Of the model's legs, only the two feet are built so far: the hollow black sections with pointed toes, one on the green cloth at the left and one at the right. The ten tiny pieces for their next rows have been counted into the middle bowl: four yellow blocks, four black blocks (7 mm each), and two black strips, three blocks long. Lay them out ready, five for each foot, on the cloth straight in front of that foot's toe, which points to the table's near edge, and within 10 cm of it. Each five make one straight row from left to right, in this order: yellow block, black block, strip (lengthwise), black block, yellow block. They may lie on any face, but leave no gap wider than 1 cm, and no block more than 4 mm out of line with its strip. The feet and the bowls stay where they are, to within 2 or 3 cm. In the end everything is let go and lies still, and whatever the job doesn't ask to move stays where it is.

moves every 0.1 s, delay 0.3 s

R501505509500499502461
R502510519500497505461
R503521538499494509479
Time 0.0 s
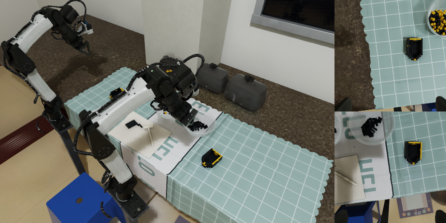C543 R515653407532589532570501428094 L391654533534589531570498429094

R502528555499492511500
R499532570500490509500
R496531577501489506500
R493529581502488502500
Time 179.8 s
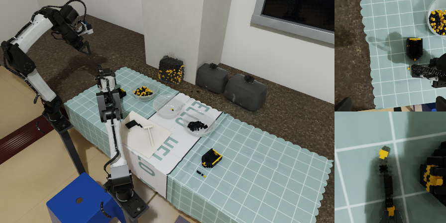C543 R415727509481594529575495566006 L391654533534589531570498429094

R503501496
R503501496
R503501496
R503501496
R503501496
R503501496
R503501496
R503501496
R503501496
R503501496
R503500497
R503500497
R502500497
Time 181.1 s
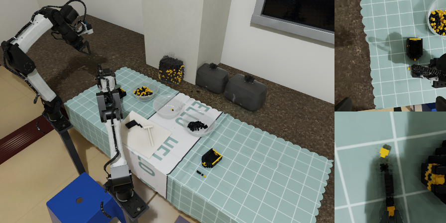C543 R415727508481594528575495566006 L391654533534589531570498429094

R502500497
R502500497
R502500497
R503500497
R502500497
R502500497
R502500497
R502500497
R501500499499500499514
R500501500500500500513
R499490502502500501508
R498480504504500501500
R502464504506500502500
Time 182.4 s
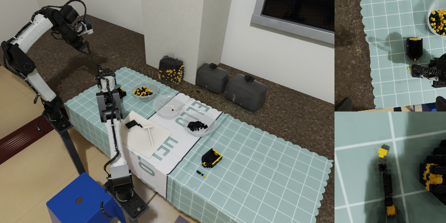C543 R416727509482594529575494566014 L391654533534589531570498429094

R506447505510500502500
R523440495509502503500
R538439489508503503500
R557447483506505503500
R573457484505508503500
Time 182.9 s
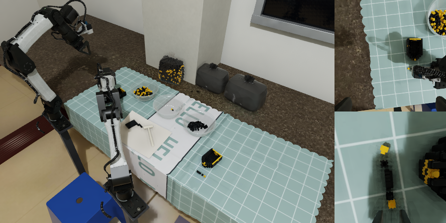C543 R416724507482594528575494566018 L391654533534589531570498429094

R581468481503509503500
R579471480502509502500
R574473482502508502500
R571474482500508502500
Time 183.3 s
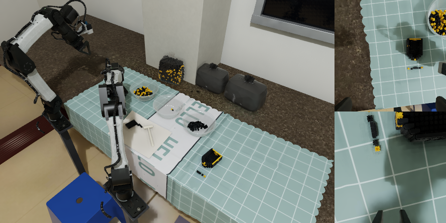C543 R434712497484595528579495560018 L391654533534589531570498429094

R571478481497508503500
R571481479495508503500
R571481481494508504500
R569481487495507504500
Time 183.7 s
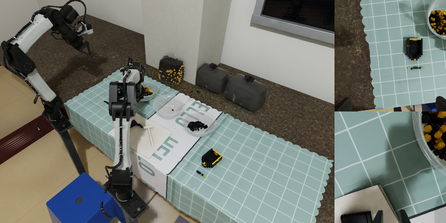C543 R459708491488595528587497550018 L391654533534589531570498429094

R570491505500507501500
R570504517503507499500
R557522522502504497500
R546531522502501496500
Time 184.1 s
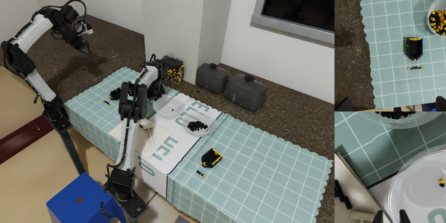C543 R484701487491596526592498538018 L391654533534589531570498429094

R529539513498498496500
R521543508496496496500
R519536506497496495500
R519528508499496494500
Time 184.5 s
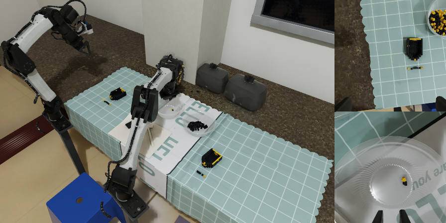C543 R501708493495596528594495533018 L391654533534589531570498429094

R518514508502498495500
R516505509503499496500
R514501508504500497500
R513501507503500497500
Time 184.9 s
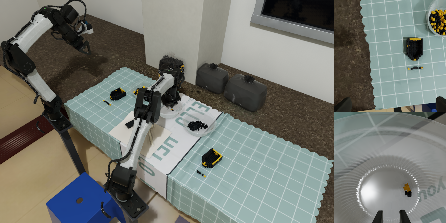C543 R503720493496598521593496537018 L391654533534589531570498429094

R512502505503500498500
R512503505502500498500
R512503505
R511503504
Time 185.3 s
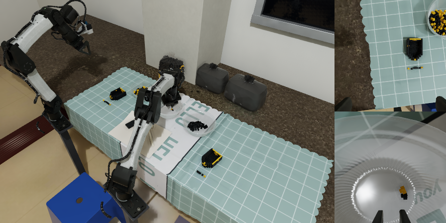C543 R504720494497598522593494537018 L391654533534589531570498429094

R511503504
R511503504
R511503504
R511503504
R511503503
R511503503
R511504503
R511504503
R511504503
R511504503
R511504503
R511504503
R511504503
R510503504
R508501503
R504499503
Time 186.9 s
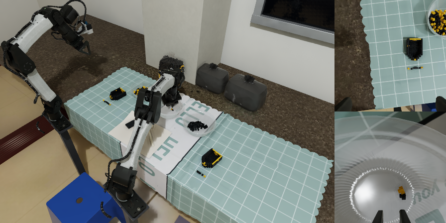C543 R505720494498598522593494537018 L391654533534589531570498429094

R502498503
R501498503
R501498503
R502502503501499499500
